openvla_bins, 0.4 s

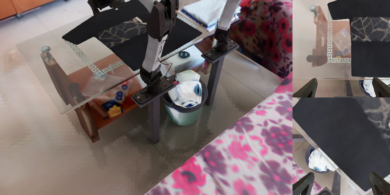R 105 -407 1301, -24 62 75, 8 -75 65, 92. L -177 -371 1110, -25 30 92, 78 -50 37, 92. Camera 1339, -3 -65 -76

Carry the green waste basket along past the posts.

146 222 106 131 96 60 255 128 128 128 128 128 128 255
